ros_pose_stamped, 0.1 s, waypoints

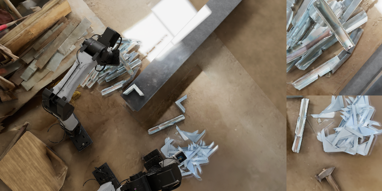R 272 -206 341, 45 0 -89, -1 -100 0, 95. L 352 291 234, 23 2 -97, 77 -62 17, 42. Camera 242 -98 1319, 11 16 -98, 82 -58 0
right_pose: {position: {x: 0.2719, y: -0.2059, z: 0.3409}, orientation: {x: -0.972, y: 0.004, z: -0.233, w: 0.001}}
right_gripper: {position: 0.0946}
left_pose: {position: {x: 0.3522, y: 0.2905, z: 0.2342}, orientation: {x: 0.892, y: 0.437, z: 0.106, w: 0.042}}
left_gripper: {position: 0.0423}

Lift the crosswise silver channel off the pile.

left_pose: {position: {x: 0.3707, y: 0.3159, z: 0.2178}, orientation: {x: 0.831, y: 0.548, z: 0.087, w: 0.046}}
left_gripper: {position: 0.0419}
